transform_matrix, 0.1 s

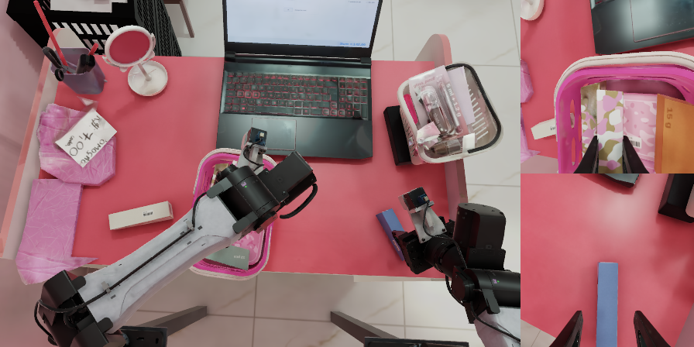R 254 -279 82, 45 23 -86, 45 -89 0, 48. L 316 67 147, 40 27 -88, -12 -93 -34, 21. Camera 144 -8 844, 27 4 -96, 4 -100 -3
right matrix: 0.770 0.453 0.448 0.254 0.393 -0.891 0.226 -0.279 0.502 0.002 -0.865 0.082; gripper: 0.048
left matrix: 0.908 -0.116 0.401 0.316 -0.239 -0.933 0.270 0.067 0.343 -0.341 -0.875 0.147; gripper: 0.021

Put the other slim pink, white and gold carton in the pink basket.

right matrix: 0.770 0.453 0.449 0.253 0.393 -0.891 0.226 -0.279 0.502 0.002 -0.865 0.082
left matrix: 0.905 -0.113 0.411 0.316 -0.233 -0.939 0.254 0.066 0.357 -0.326 -0.875 0.139; gripper: 0.016
